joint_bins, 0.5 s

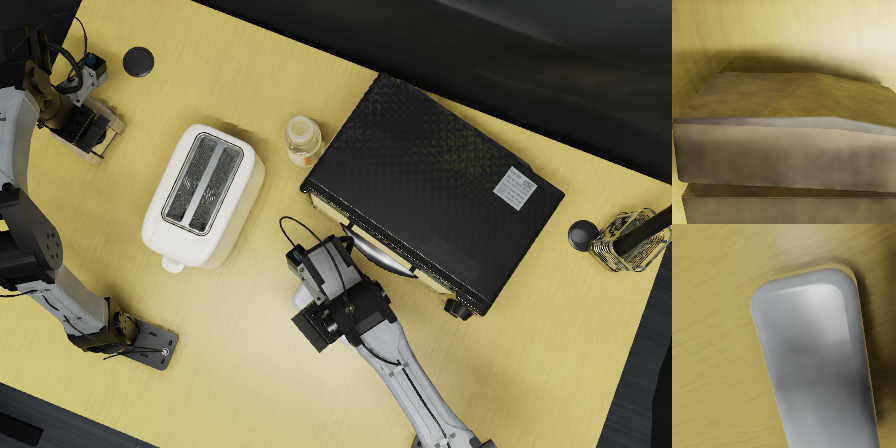R joints 55 109 96 -73 -14 -7, 184 -2 137, -16 18 -97, 87 -44 -23, 87. L joints 32 115 88 -63 0 43, 321 534 66, 1 0 -100, -17 -98 0, 91. Camera 229 2 1216, 8 3 -100, 37 -93 0

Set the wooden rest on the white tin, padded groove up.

128 128 128 128 128 128 239 128 129 124 133 128 128 254
